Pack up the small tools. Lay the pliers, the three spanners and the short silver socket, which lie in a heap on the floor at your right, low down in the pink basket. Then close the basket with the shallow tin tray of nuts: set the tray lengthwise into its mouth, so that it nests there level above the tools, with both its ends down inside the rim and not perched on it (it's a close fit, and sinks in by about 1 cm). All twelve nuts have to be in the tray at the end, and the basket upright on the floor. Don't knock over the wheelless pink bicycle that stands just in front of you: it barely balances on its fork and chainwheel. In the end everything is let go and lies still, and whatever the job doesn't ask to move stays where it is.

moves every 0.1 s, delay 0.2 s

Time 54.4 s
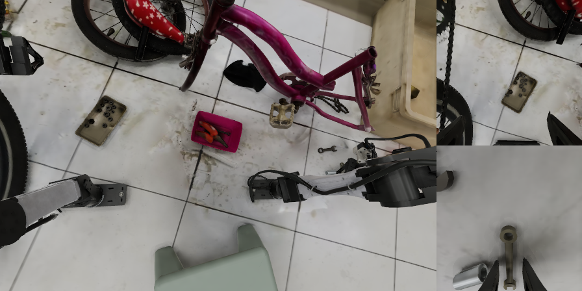C575 R649683272499600500592500461024 L411605321498587548600501504092

R499502500
R499502500
R499502500
R499502500
R499502500500500501476
R499502500500500501477
R498502500500500501494
R498502500500500501494
R497502500500500501494
R497502500
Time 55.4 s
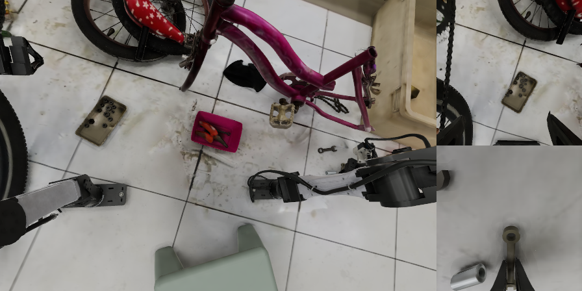C575 R649683272500600499592500461008 L411605321498588548600501504092

R497502500
R497502500
R497502500
R497502500
R497502500
R497502500
R497502500
R508480502501500496494
R519459504502500491494
R520444504502499489494
R522433505503498487494
R511433504502494491494
R503435505502491493494
R494435508502487494494
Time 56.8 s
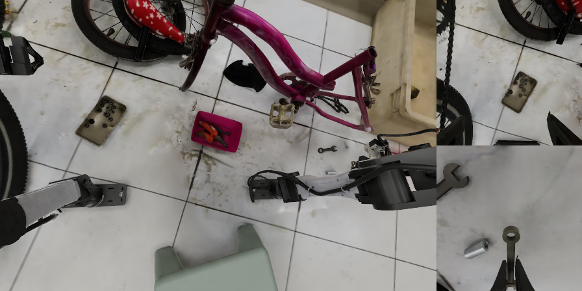C575 R651667272503600500593497462008 L411605321498588548600501504092

R487434511502485493494
R474437516503484493494
R464442521503483494494
R462454523504484493494
R467464524506486491494
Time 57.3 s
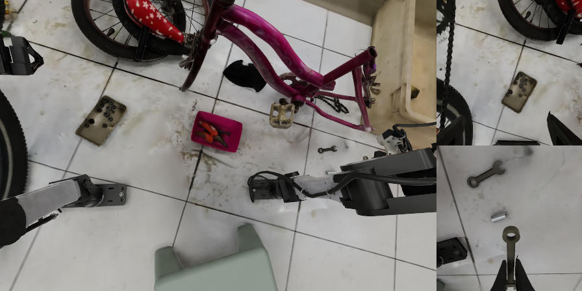C575 R640645274501600500597498477008 L411605321498588548600501504092

R469472521506488492494
R465478521507488492494
R461482522509488492494
R466487518508491494494
R465488517509492495494
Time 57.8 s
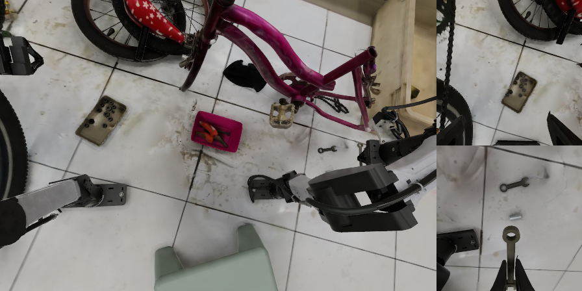C575 R627635281513599506599487495008 L411605321498588548600501504092

R462490518510491495494
R465491516510492496494
R463490516512492497494
R460491517512490499494
R467493513510492500494
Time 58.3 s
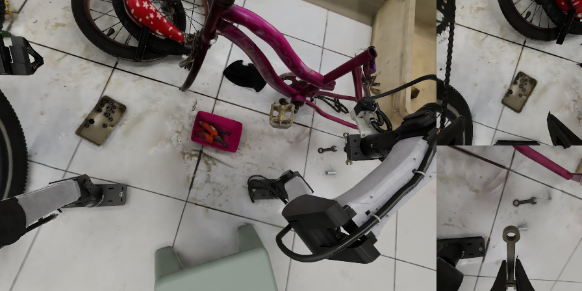C575 R614631287520596518597478507008 L411605321498588548600501504092

R466493512511492502494
R461494512511490504494
R454494513512487506494
R453493511512487507494
R454493509510487509494
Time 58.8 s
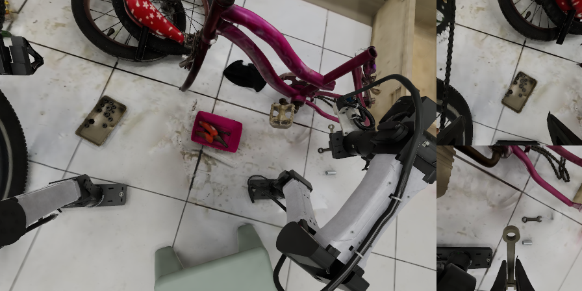C575 R600628292517592534595475520008 L411605321498588548600501504092

R455494507508487511493
R456495505505487512493
R456496503503487512493
R457497502500486511494
R459497501498487510494
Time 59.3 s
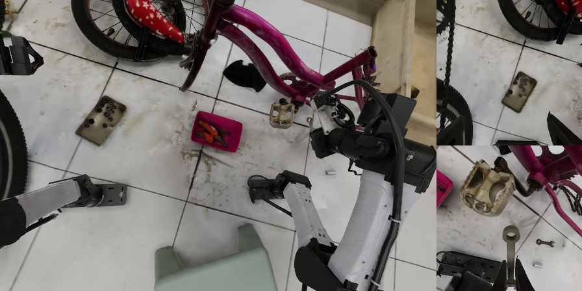C575 R584627296500590543590481539008 L411605321498588548600501504092

R461498502495487509494
R462497503493488508494
R460496505492488506494
R458494506492488505494
R457495508491489503494
